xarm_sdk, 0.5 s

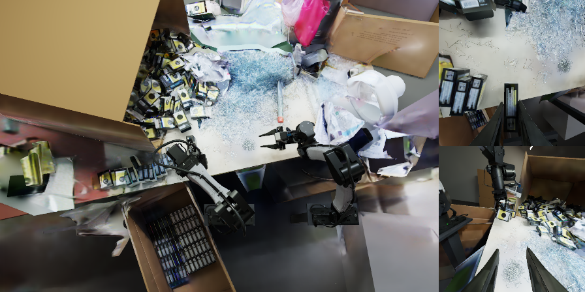R 312 92 138, -11 99 -3, 98 11 17, 39. L 237 365 110, 37 -18 -91, 11 -97 24, 22. Camera -53 281 1437, 26 0 -97, -1 -100 0
right.set_servo_cartesian([312.2, 91.7, 138.3, 99.5, -80.3, 177.0])
right.set_gripper_position(363)
left.set_servo_cartesian([236.7, 364.7, 110.1, 165.5, -19.7, 11.4])
left.set_gripper_position(203)

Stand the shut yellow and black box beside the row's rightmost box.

right.set_servo_cartesian([312.4, 91.6, 138.1, 99.5, -80.4, 177.0])
right.set_gripper_position(370)
left.set_servo_cartesian([231.9, 389.9, 89.5, 177.6, -28.2, -5.0])
left.set_gripper_position(183)
